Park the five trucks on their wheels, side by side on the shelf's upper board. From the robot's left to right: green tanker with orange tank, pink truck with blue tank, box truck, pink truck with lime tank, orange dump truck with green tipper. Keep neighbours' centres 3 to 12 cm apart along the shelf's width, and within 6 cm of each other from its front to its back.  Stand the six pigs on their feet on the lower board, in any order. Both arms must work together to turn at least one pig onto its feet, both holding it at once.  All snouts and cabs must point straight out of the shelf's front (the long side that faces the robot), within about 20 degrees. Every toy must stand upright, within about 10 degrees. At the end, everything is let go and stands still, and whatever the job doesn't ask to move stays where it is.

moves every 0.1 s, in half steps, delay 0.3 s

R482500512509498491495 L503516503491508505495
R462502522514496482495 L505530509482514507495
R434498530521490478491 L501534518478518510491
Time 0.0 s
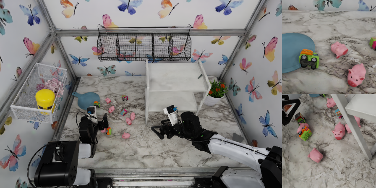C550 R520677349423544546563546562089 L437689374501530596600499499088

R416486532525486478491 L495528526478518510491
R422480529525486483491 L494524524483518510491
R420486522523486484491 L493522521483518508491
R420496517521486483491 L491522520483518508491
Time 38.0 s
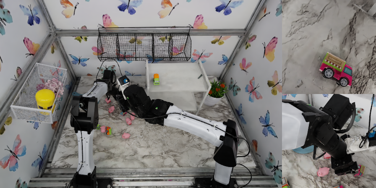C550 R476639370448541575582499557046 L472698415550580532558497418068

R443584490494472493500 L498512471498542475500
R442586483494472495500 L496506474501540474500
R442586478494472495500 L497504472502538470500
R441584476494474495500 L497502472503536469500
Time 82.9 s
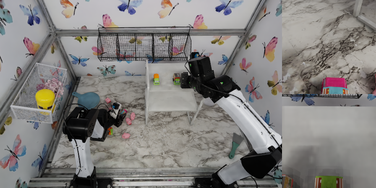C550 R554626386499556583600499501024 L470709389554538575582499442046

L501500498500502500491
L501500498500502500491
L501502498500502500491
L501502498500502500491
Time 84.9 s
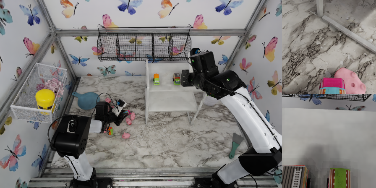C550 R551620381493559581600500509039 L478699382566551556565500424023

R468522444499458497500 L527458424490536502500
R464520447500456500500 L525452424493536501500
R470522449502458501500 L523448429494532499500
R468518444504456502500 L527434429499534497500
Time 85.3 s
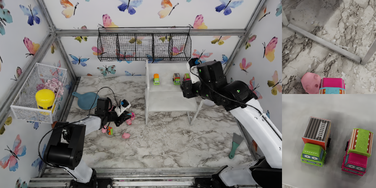C550 R549624370478562575596500528045 L483692373574555539547499412023

R467516442507454503500 L528430427500536496500
R470514449507458503500 L525442434500532496500
R468520449509454504500 L533442436499536493500
R461522445510450507500 L540444435499540493500
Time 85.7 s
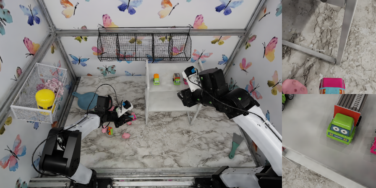C550 R546630363465564569589500545045 L486685365578556527533499406023

R458534442508446506500 L553444436498544490500
R457534444510446507500 L555448439496546489500
R456534447512446508500 L556458442494546489500
R456536446512446508500 L556464442491546490500
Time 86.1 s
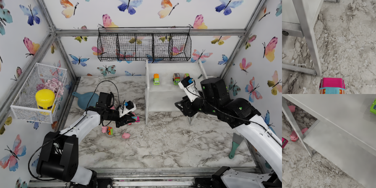C550 R542637355451564560578501563045 L492676359583554514516501401023

R460530447513448510500 L554464443490544487500
R465520451513452510500 L546464446490538487500
R471512457513458510500 L537468451490532487500
R479500469511470509500 L521478459491522491500
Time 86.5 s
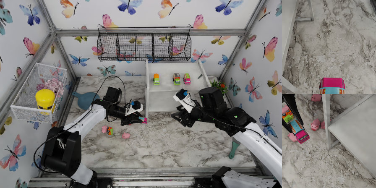C550 R537646347438563547561502579045 L502670353586550496494502400023

R484500473509476509500 L516478463491518491500
R485500474509478509500 L515478467492516494500
R488504473508480508500 L517478471492516492500
R490504474506480507500 L517480472492514494500
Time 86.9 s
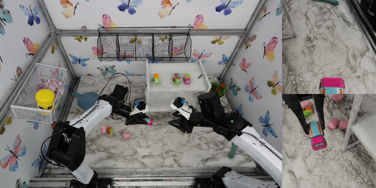C550 R534651342429559537547501588045 L508666349587546483479502402023

R491502476506482507500 L514482473492514494500
R493502477506484507500 L514482473492512494500
R494504475506484505500 L514480473492512494500
R493500477506486505500 L510482474492510494500
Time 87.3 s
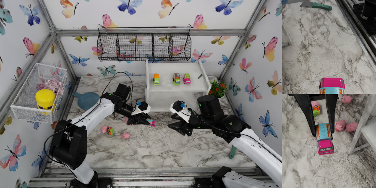C550 R532653340425557532540501592045 L511664347587544477473503404023

R495496482505488504500 L505486478491508496500
R496494485505490504500 L502488481490506498500
R496494485503492503500 L501490483490504498500
R497496488503492503500 L500490485490504498500
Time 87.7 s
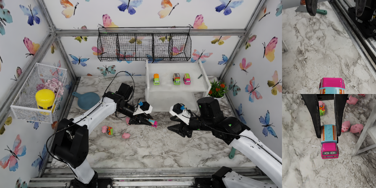C550 R532654338423556530537500593045 L513663346586543474469504405023

R497496488501494503500 L500490485490504498500
R499496488501494503500 L499492487492502499500
R499498493 L500494491
R500500496 L501498494
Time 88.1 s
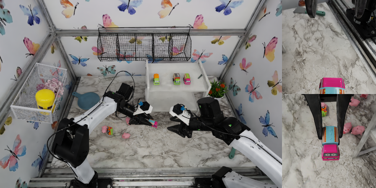C550 R532654337422555529534499594045 L513662345586542471468502405023

hold
hold
hold
hold
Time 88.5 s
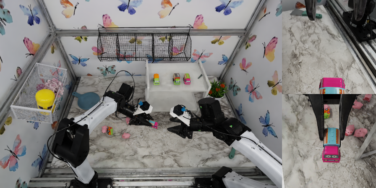C550 R531653337421554528532499595045 L513662344586541470467501406023

R486502518504506502508
R467504534507510503508
R452516540505510502505
R444526537502510501500
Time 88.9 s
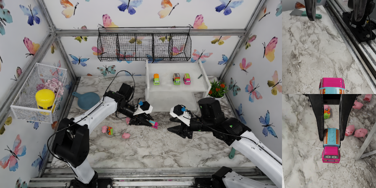C550 R531653337420554528532499595047 L513662344586541470467500406023

R458520530502510501500
R465516524502508501500
R471512522502508501500
R469518517
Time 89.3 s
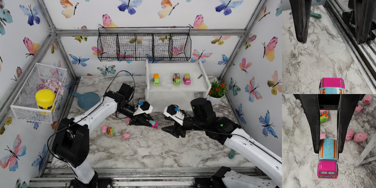C550 R525657340421554529533498594053 L513662344586541470467499406023

R478516514
R481514513498506499500
R483510514
R480512511
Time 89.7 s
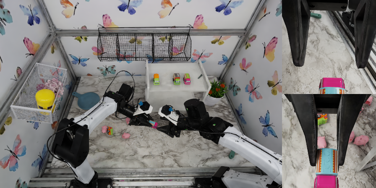C550 R520660341421554529533498594053 L513662344586541470467499406023

R483512510
R483514508498502499500
R485516509
R486516507
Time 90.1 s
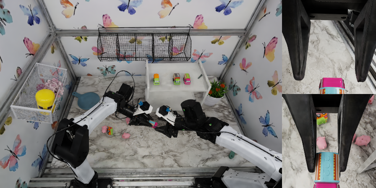C550 R519661342421554529534498594053 L513662344586541470467500406023

R489510506
R491506505
R493504506498504499495
R494504504498504499495
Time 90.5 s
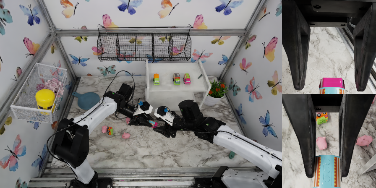C550 R517663342421555529533498594053 L513662344586541470467500406023

R494506504498504499491
R496504505498504499491
R498500505500502500491
R498500504500502500491
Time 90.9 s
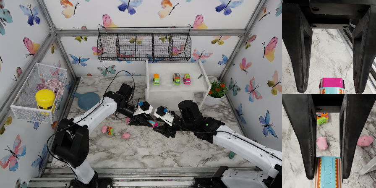C550 R517663342421555529533499594047 L513662344586541470467500406023

R499498502500500500491
R499496502500500500491
R500496500500500500491
R500496500500500500491
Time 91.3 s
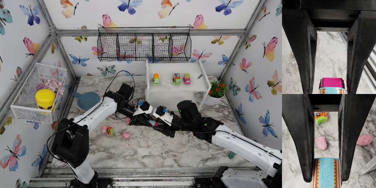C550 R516664343422555529535499594034 L513662344586541470467500406023

R500496500500500500491
R499496502500500500491
R499496502500500500495
R499496502500500500495
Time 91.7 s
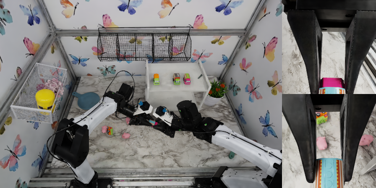C550 R516664343422555529535499594026 L513662344586541470467501406023

R499496502500500500495
R499496502500500500506
hold
hold
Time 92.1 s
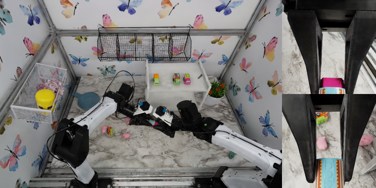C550 R516664343422555529535499594026 L513662344586541470467501406023

hold
hold
hold
hold
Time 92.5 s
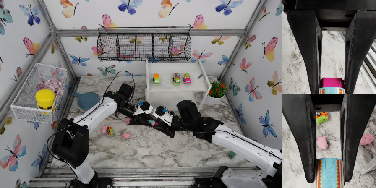C550 R516664343422556529534500594026 L513662344586541470467500406023

L498500499500500500514
L498500499500500500513
L500500500501502498509
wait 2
L500498504
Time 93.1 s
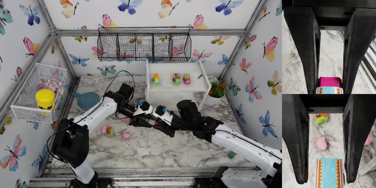C550 R516663343422556529535499594026 L513662344586541470467499406035

L485494500499502502500
R501504498 L469490497496502505500
R517508501492512492500 L460492502494500508500
R537514505485524485500 L454498510492498512500
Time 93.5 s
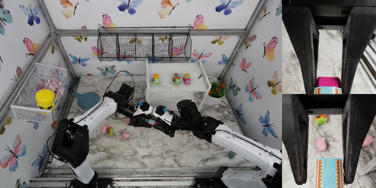C550 R516663343422555529535499594026 L513662343586541469466500406035

R544500515482536481500 L458516510488494521500
R548482526483546479500 L461528509487492529500
R542462529484550482500 L467546501487490540515
R539458530483554484500 L470556498486486546515
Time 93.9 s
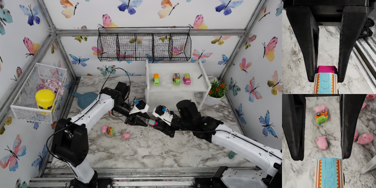C550 R517664343424558530538501592026 L508660344585542470467500406035

R537466525481556483500 L474568490484482552509
R540476522480556480500 L474574484482480555500
R544474520484558482500 L475574478484478556500
R548470519488560484500 L475566482489474554500
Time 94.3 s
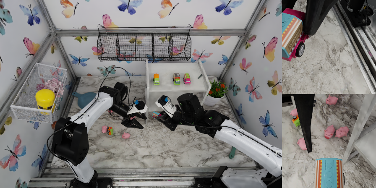C550 R521654349436563545559502581026 L503664344580553470471490405049

R554464515491560485500 L473564488493470554500
R557460514494562484500 L470562493496468553500
R560456513498562486500 L470560500499464552500
R561452512501560487500 L466560502501462551500
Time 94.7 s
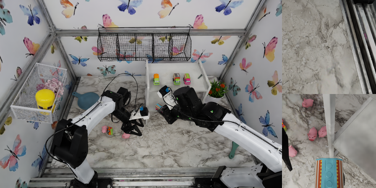C550 R523646353452567556578502563026 L500674339567568470483475405050

R562450512503560488500 L464556506504460550500
R561446516507560490500 L463554510507458547500
R552444521511560490500 L461550513512456547500
R547444527513558490500 L460548515514454543500
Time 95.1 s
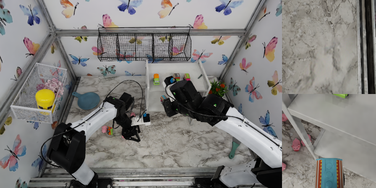C550 R528635356470567568592500540026 L497683335552581475502469405050

R524446530515550496500 L461542518517452540500
R505446533515540500500 L460538522520452539500
R504468519510528498500 L470526524517462530500
R512490508505518494500 L469522526521460527500
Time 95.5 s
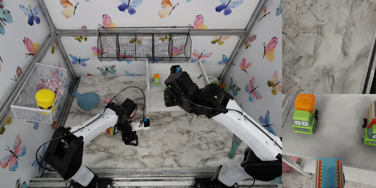C550 R530623361488561578599500515026 L492690333538591484524474407050

R521508496500512489500 L466524527523458528500
R520510494499508488500 L461526524527452527500
R516508494498506490500 L460524526529450528500
R513508495498504490500 L458520530534448526500
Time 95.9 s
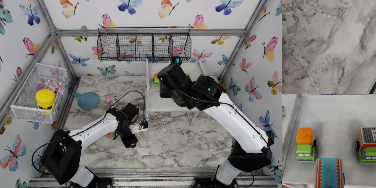C550 R528616365495556583600504503026 L488695333526596494542483411050

R511506496499502493500 L459514534538446523500
R505504498 L458510536539446520500
R503504499 L459506539541444516500
L461502539544444515500
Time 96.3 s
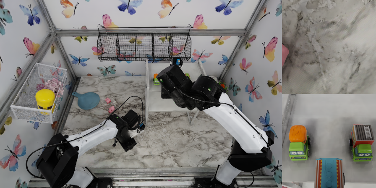C550 R530617365499557582600501501026 L482699332513599506559497420050

L461500538545446511500
L461496538547446508500
L461492539550446507500
L462488540551446503500
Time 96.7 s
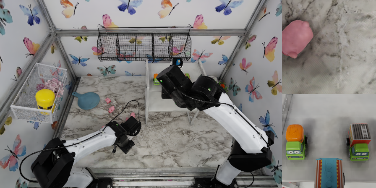C550 R531617364500556583600500501026 L477702333502598521575513435050

L463486538552448501500
L461482538554448498500
L464478537555450494500
L466474537556452492500
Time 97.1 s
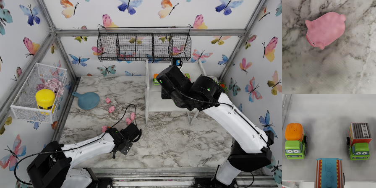C550 R531617364500557582600499501026 L472703334492593536585525454050

L467470536557452490500
L466470533558454488500
L465470528556458488500
L467468525554460487500
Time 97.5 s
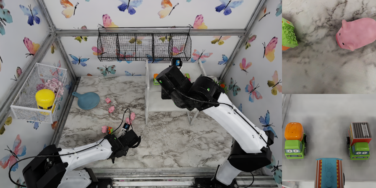C550 R531618364500557582600499501026 L468703336485584553593530479050

L468466523555462485500
L471466522553466484500
L471466522551468483500
L475466522546472485500
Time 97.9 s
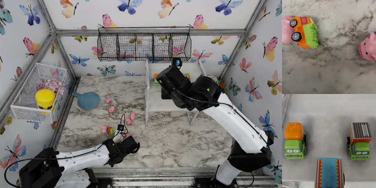C550 R531618364500557582600499501026 L464702337481574565596526499050

L476466520546474485500
L476466515545474487500
L476468514541476487500
L483470514535482491500
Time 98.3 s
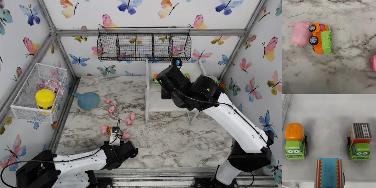C550 R531617365500557582600499501026 L461700337479565573598519512050

L485472515527486494500
L487476514522490499500
L490476513520490500500
L489480510517492501500
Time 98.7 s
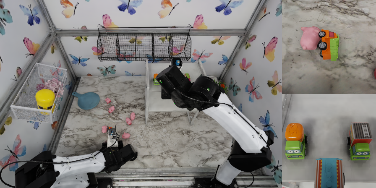C550 R531617365500557582600499501026 L460699337477559578597512519050

L490482509514492502500
L492486508512496503500
L496490505507496503500
L497496503
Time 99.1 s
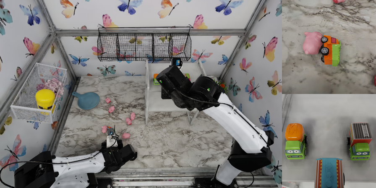C550 R531617364500557582600499501026 L459698338476555580597510523050

hold
hold
hold
hold
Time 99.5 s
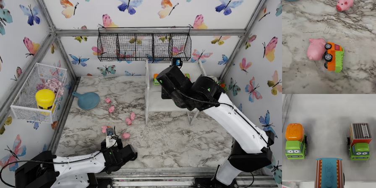C550 R531617364500557582600499501026 L458696339474552582596510525050

R488500521503498503500 L521504518504504491500
R479502543504494506500 L539508535510508483500
R482512566504496506500 L534522546509510484500
R488522582503500503500 L521536547507510490500
R491536579 L511540549502510495500
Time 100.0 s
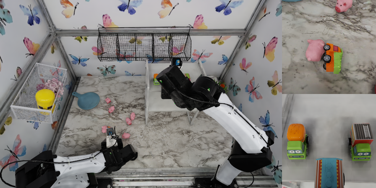C550 R530617365498556583600500502026 L459697340475551582597508524050

R489546574500500496500 L509538550502510496500
R487550558 L507530549502510495500
R489540545499500497500 L508522545502510495500
R488530532 L512512536503510493500
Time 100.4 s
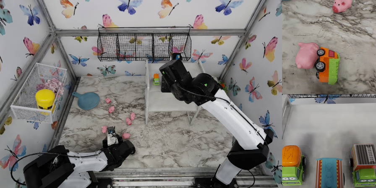C550 R531619375498555584600502501026 L458703346474549583596508525050

R491524525498500499500 L512510532501510494500
R493522521 L508510526500508496500
R496524518 L503514519497508497500
R497524516497502497500 L502514514497508497500
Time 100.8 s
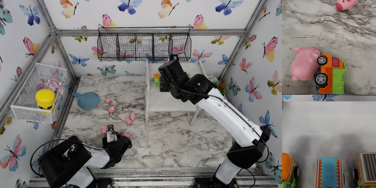C550 R531624379498555583600501502026 L456708351473549583596509526050

R498520514 L501514512496506498500
R498512514 L500514509496506498500
R498512514 L499516508496504500500
R498512514 L501512507
